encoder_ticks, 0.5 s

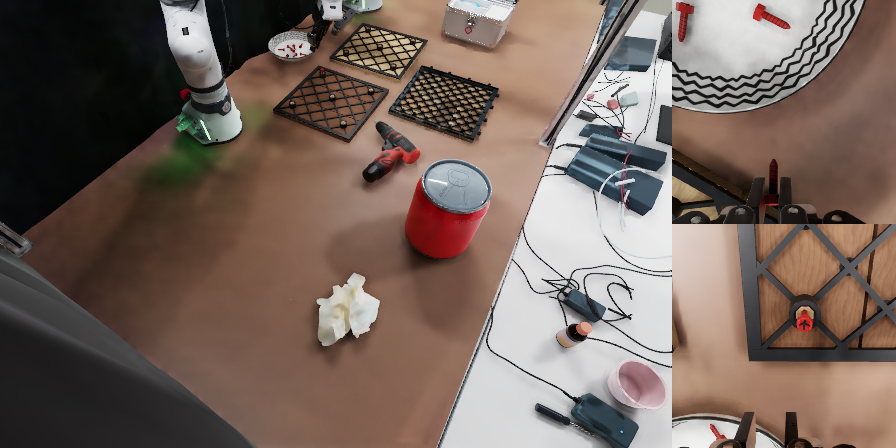R joints 49 6 21 -138 23 136 51, 92 -69 114, -33 1 -95, 3 -100 -2, 21. L joints -78 -1 -15 -149 13 139 36, 9 119 96, 15 13 -98, -65 76 0, 11. Camera 852 -1149 859, -30 48 -83, 85 52 0
2607,2118,2292,473,2310,3595,2633,21,1158,2036,1873,357,2200,3635,2458,11

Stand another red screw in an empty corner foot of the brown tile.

2762,2096,2354,430,1805,3716,3143,22,1173,1990,1850,301,2360,3444,2351,0
